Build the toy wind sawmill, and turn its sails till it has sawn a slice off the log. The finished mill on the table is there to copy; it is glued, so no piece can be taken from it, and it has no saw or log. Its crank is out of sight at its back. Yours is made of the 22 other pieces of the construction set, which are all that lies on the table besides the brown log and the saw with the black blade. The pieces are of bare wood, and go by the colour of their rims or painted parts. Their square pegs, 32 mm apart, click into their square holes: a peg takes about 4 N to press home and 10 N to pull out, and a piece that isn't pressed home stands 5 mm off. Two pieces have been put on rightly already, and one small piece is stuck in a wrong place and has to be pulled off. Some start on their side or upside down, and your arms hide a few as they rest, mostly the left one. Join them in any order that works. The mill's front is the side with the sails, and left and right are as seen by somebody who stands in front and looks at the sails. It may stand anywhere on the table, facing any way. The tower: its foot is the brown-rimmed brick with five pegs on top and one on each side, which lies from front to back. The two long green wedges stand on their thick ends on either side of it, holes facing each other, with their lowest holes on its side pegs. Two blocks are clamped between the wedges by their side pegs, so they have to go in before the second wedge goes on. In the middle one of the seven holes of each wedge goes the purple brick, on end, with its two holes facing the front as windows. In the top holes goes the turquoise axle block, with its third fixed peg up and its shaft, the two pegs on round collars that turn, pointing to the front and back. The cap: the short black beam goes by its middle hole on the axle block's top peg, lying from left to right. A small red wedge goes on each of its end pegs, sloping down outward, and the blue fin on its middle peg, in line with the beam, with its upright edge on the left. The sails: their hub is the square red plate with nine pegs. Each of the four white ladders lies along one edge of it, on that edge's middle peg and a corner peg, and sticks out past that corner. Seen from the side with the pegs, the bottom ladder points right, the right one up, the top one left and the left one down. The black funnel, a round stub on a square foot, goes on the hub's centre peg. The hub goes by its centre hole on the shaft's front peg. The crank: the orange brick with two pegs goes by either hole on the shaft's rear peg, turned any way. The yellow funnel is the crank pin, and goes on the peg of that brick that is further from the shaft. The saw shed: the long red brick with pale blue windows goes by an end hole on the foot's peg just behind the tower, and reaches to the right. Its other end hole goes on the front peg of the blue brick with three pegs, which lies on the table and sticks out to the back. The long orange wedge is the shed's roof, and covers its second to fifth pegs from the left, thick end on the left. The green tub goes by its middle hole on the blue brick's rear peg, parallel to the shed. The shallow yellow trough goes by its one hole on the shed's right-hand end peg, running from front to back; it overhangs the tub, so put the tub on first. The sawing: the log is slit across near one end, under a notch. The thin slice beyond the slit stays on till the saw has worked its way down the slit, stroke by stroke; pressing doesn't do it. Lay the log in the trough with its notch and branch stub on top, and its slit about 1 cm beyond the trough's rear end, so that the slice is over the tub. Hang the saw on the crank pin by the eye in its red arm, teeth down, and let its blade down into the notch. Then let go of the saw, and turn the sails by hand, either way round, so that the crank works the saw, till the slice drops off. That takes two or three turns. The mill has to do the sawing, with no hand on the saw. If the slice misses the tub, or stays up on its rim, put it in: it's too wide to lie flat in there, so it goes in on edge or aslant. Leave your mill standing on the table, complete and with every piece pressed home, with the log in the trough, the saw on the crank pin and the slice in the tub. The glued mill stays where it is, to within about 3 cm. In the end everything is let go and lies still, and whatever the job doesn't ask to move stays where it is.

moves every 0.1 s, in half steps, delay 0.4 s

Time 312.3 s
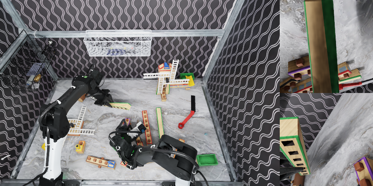C552 R479695353498522597552584482057 L457699383550586496538481590022

L530502467486498498490
L526500472488498497490
L523498475490498497490
L516500477490496497490
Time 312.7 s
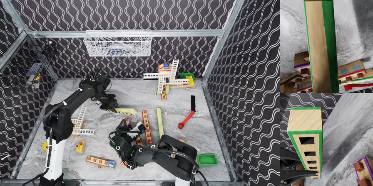C552 R479695353498522597552584482057 L464702376549587489541488591022

L516498479492496498490
L517496482492498498490
L519490482495498497490
L519490482495498497490
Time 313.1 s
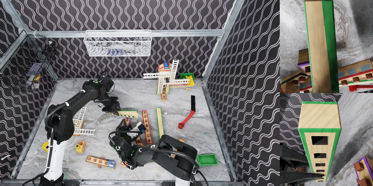C552 R479695353498522597552584482057 L467703373548587486542492591022

L516490486495498497490
L511488489495498497490
L510486494495496495490
L507486496495496495490
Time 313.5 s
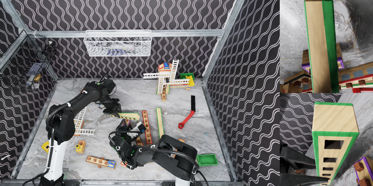C552 R479695353498522597552583482057 L469706370546587483542495590022

L507484496495496495490
L507484496495496495490
L507486496497496495490
L507486496
L505486495
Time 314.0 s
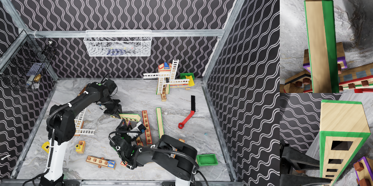C552 R479695353498522597552583482057 L470706369545587483543496590022

L505488497
L502490499
L502490499
L501490498
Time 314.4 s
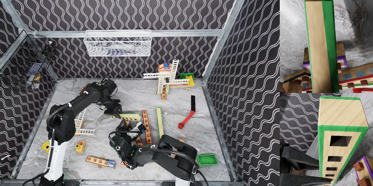C552 R479695353498522597552583482057 L470706369546587482541497591022

L500492500
L500492500
L500492500
L500492500
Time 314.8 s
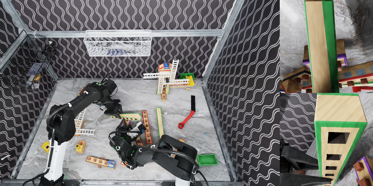C552 R479695353498522597552583482057 L471705369547586482541497591022

L500492500
L500494500
hold
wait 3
R497502503
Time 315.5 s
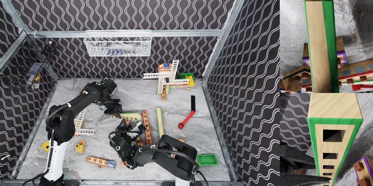C552 R479695353498522597552583482057 L471704369548586482541496591022

R494506509501500502500
R491508512
R488510513503500505500
R488508513
R488500515
R488494513
R489494510
R488494507
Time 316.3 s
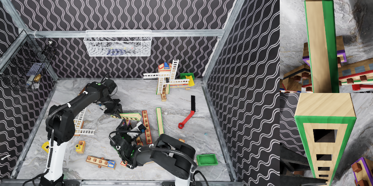C552 R479697354498523597552583482057 L471704368548586482541496591022

R488494507
R488496505
R488496505
R490494506
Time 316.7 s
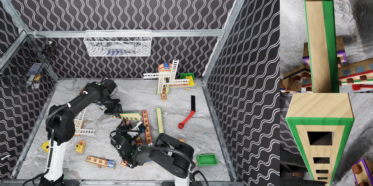C552 R479697355498522597551584482057 L471704368548586482541496591022

R493492504
R495494503
hold
hold
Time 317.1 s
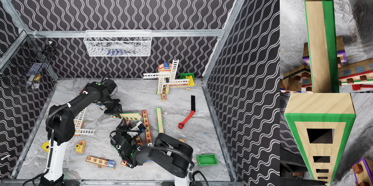C552 R478697356497522597551584482057 L471704368548586482541496591022

hold
hold
R501502504
R499502510
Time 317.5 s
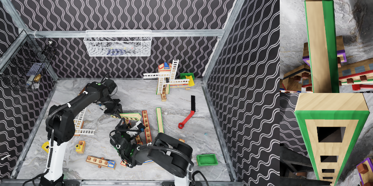C552 R478696356497521598550585483057 L471704368548586482541496591022

R498504514
R498504516
R498504516
R498502516
R496500515
R496500515
R496502515
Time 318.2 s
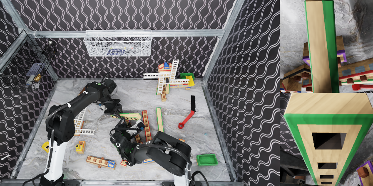C552 R478697358498521598551585483057 L471704368548586482541496591022

R498502514
R497502512
R497500510
R496500507
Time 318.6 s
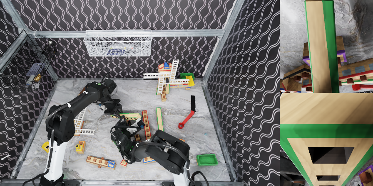C552 R478697361498521598550585483057 L471704368548586482541496591022

R498502506
R497500503
hold
hold
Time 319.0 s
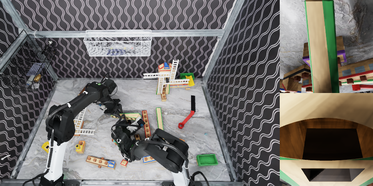C552 R478698363498522598550585483057 L471704369548586482541496591022

hold
R500500500500500500460
R500500500500500500460
R500500500500500500460
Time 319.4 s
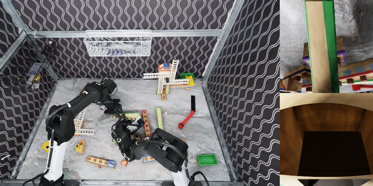C552 R477698364497522598551585483057 L471704369548586482541496591022

R502502501500500500469
R502502501500500500469
R502502501500500500469
hold
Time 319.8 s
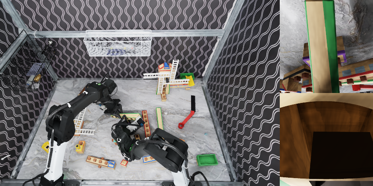C552 R477698364497521598550585483032 L471704369548586482541496591022

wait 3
L500500500498500499514
L500500500498500499514
L500500500500500500513
hold
R499498496
R499498496
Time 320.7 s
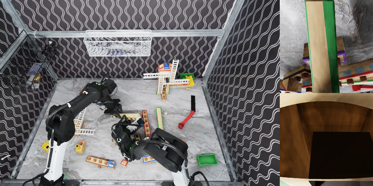C552 R477698364497521598550585483032 L471704369547586482541496591022

R499498496 L498496501
L495490503
L491486502
L489480503
L489478503
L488476505
L484478504
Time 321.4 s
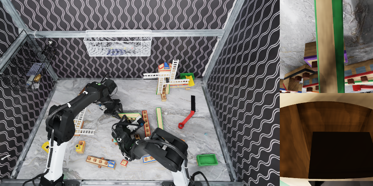C552 R477698364497522598550585483032 L470704368547586482541497591035

L482480504
L482482504
L484478504
L484478504500502500500
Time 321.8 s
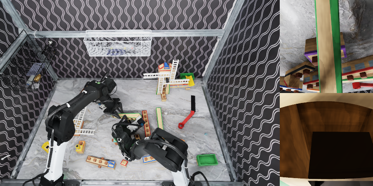C552 R478699364497522598551584483032 L470702368547586482541496591035

L485480500
L481474503
L478474506
L480480505
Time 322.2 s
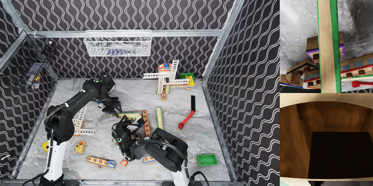C552 R478699364497522598551584483032 L469699369547586482541497591035

L485496502
L489516495493500502500
L493520496493500502500
L492518498
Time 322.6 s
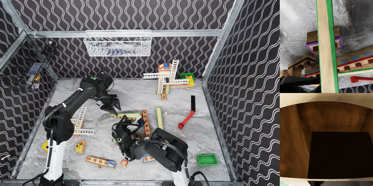C552 R478699364497522598551584482032 L467694370548586484541494591035

L492518498
L494518498
L497516497
L499510498
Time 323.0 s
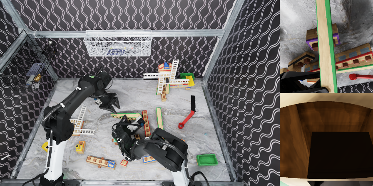C552 R478699364498522598551584482032 L466692370548586484541494591035

hold
hold
hold
R506496522494502498490
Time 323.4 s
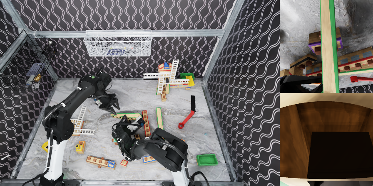C552 R478699364498522598551584482032 L465694370547586482541497591035

R515496545489506495490
R520492563484506491490
R524490575479506492490
R529494570473502491490
R533500563470500490490
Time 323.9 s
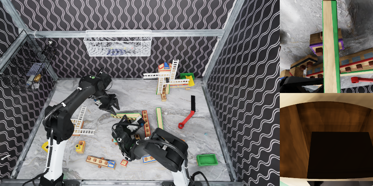C552 R478698364498522598551584482032 L465695370547586481541497591035

R540502558467500491490
R547502556465502493490
R532506535471498494490
R538502529470500496490
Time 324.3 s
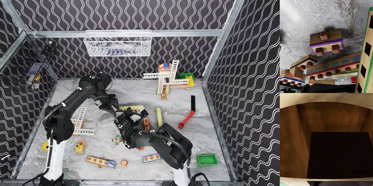C552 R485695377506529595551581472032 L465695370547586481541497591035

R547500527468500498490
R537496524473500499490
R552486524473502501490
R559486518470504502490
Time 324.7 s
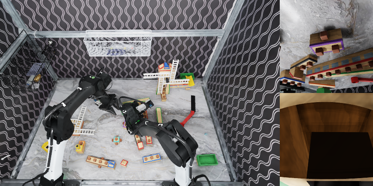C552 R494694387512541591551576460032 L465695370547586481541497591035

R554486514470502502490
R561482510469506506490
R564482501469506508490
R564482492467506508490
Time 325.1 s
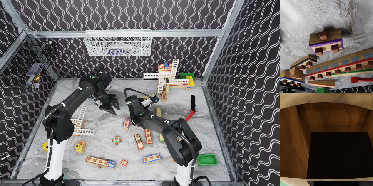C552 R501694391514549586551571451032 L465695370547586481541497591035

R563482488469506508490
R561480481468504510490
R559482474470504513490
R563478465467506514490
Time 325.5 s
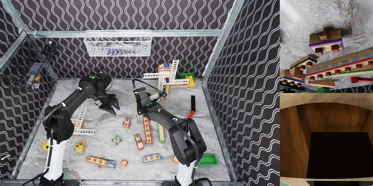C552 R513691394518561577546564438032 L465695370547586481541497591035

R567474460467508516490
R552476462471506515490
R550476451471508517490
R548476443470508521490
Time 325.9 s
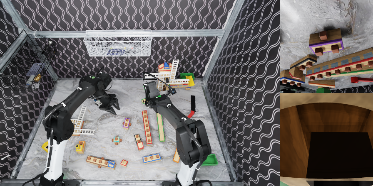C552 R524688394519570569541558430032 L465695370547586481541497591035

R554472436469510523490
R556466428469512525490
R550466420470510527490
R539468415469510529490
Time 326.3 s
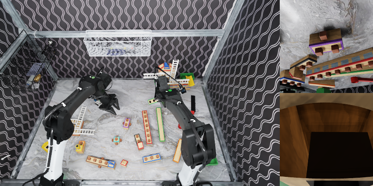C552 R536684390519580558532551420032 L465695370547586481541497591035

R531470409469510531490
R523470405470510533490
R517470407472508534490
R508470401475508539490
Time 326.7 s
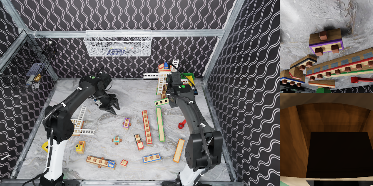C552 R546679383515586548521545413032 L465695370547586481541497591035

R500468399477508541490
R492472407479506540490
R476474405484502545490
R464478403488500553490
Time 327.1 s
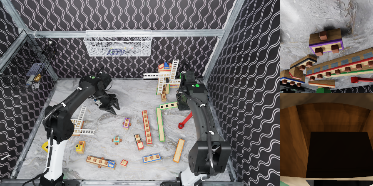C552 R555674370506593537507537407032 L465695370547586481541497591035

R462486424491496543490
R459500427491492547490
R455512434492490552490
R476542452488486551490
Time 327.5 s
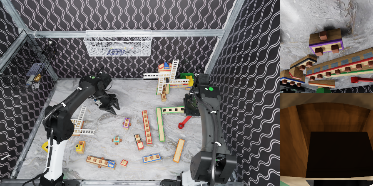C552 R558669358492594533495533406032 L465695370547586481541497591035

R494558476486482544490
R501556496488478536490
R510564511485476527490
R514568516485476519490
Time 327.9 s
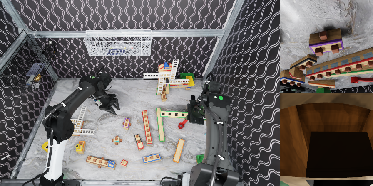C552 R556668348476591533488531406032 L465695370547586481541497591035

R521572520484476512490
R513552514487482509490
R518556511486482507490
R524560511484482504490
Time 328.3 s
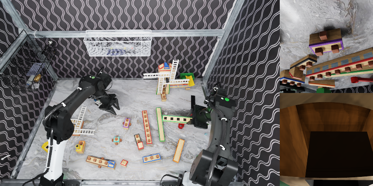C552 R560678348463589526490524404032 L465695370547586481541497591035

R534574511481480503490
R527556509482484504490
R525556507484484504490
R526556505484482504490
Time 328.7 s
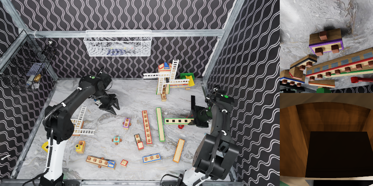C552 R564687351461590518498519402031 L465695370547586481541497591035

R530568504482482506490
R521558497484486506490
R514552493484486506490
R511542490486486507490
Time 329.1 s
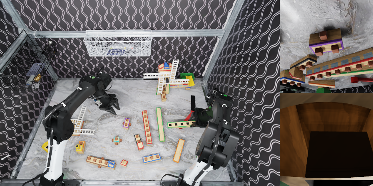C552 R569697353462592509505512401031 L465695370547586481541497591035

R509544490485488508490
R507544489485490510490
R505532489487492511490
R499526489489494510490
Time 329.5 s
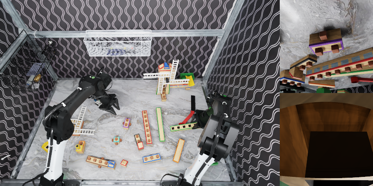C552 R573707355463593502512507401031 L465695370547586481541497591035

R494522490489496510490
R492522490489498511490
R489526487488498513490
R488528484488498513490
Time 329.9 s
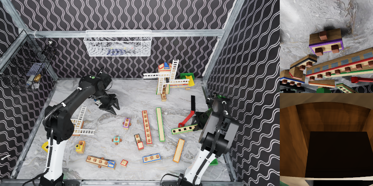C552 R576713355464593497518503402031 L465695370547586481541497591035

R486528484488500513490
R485524479486500513490
R483522477486500515490
R482518474484500514490
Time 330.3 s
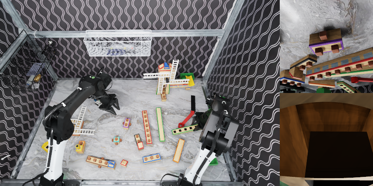C552 R577715356465594497519504402031 L465695370547586481541497591035

R482516474484500514490
R480516474484500514490
R480516474483500516490
R482512474486500515490
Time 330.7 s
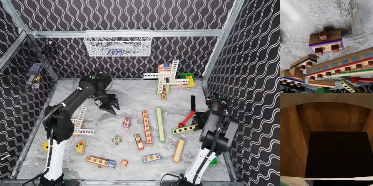C552 R578716357466594498519505402031 L465695370547586481541497591035

R483504479489500511490
R487496486494500509490
R489494493497500505490
R493496496
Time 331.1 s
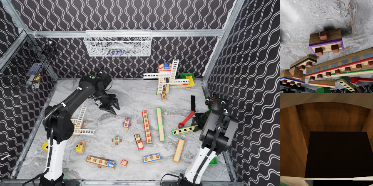C552 R577719355464593495520502402031 L465695370547586481541497591035

hold
hold
hold
hold
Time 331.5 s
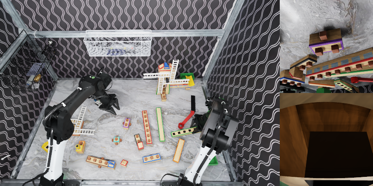C552 R576719353460591491519499402031 L465695370547586481541497591035

R501506502
R501512504
R501518504
R501524504
R503522505
R504520507
R504520509
R504520509
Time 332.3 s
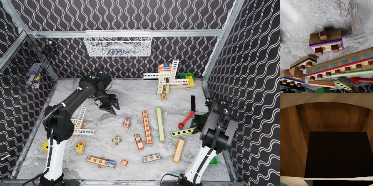C552 R575720353459591491519498402031 L465695370547586481541497591035

R504520507
R504518507
R504516507
R504514507
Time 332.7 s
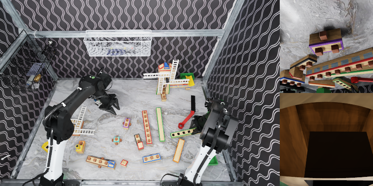C552 R575721352459591490519498402031 L465695370547586481541497591035

R504512509
R504510507
R502510507
R504510507
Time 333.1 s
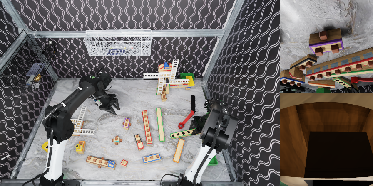C552 R575723352459591490519498402031 L465695370547586481541497591035

R504508507
R504508507
R505508505
R505508505
R505508505
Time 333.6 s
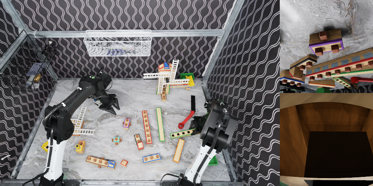C552 R575723352459591491519499402031 L465695370547586481541497591035

R505508505
R505508505
R505508505
R505508505
R505508505
R503504503
R502502501500500500490
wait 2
R501502502501500498515
R501502502501500498515
R501502502501500498513
R498494493
R494488490
R494488490
R497484489
R501478490
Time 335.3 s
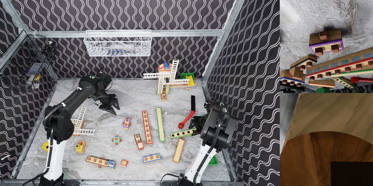C552 R576725354460591492519500402045 L465695370547586481541497591035

R502474492
R505470497
R508466500
R512462503
R515458506
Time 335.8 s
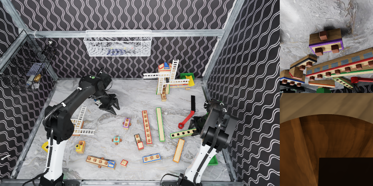C552 R575725353459591491519499402045 L465695370547586481541497591035

R519456507
R517454507
R517454505504498501500
R519450505
